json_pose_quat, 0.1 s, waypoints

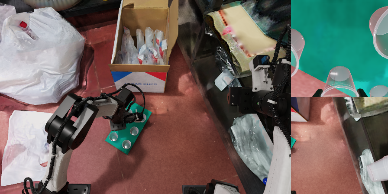R 272 -324 466, 50 -1 -87, 1 -100 1, 94. L 308 93 45, -2 1 -100, -99 -14 2, 36. Camera 17 -36 1055, 39 1 -92, 1 -100 0
{"right": {"position": [0.272, -0.324, 0.466], "rotation": [0.005, 0.966, 0.009, 0.258], "gripper": 0.094}, "left": {"position": [0.308, 0.093, 0.045], "rotation": [0.000, 0.756, -0.654, -0.011], "gripper": 0.036}}

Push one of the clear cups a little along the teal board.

{"right": {"position": [0.272, -0.324, 0.467]}, "left": {"position": [0.310, 0.092, 0.048], "rotation": [-0.001, 0.757, -0.654, -0.006], "gripper": 0.062}}
